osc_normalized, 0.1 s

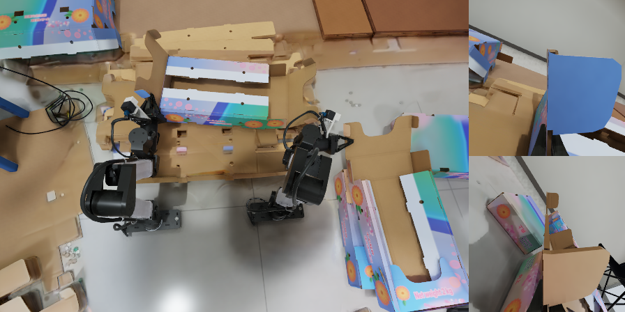R 195 -488 182, 1 -100 -1, -55 -1 84, 3. L 388 192 232, 98 -7 16, -13 -90 41, 3. Camera -151 -29 1017, 36 -6 -93, -8 -100 3

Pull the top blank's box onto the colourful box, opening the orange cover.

[0.001, -0.001, -0.020, 0.003, 0.004, -0.006, 1.00, 0.000, 0.000, 0.000, 0.000, 0.000, 0.000, 1.00]
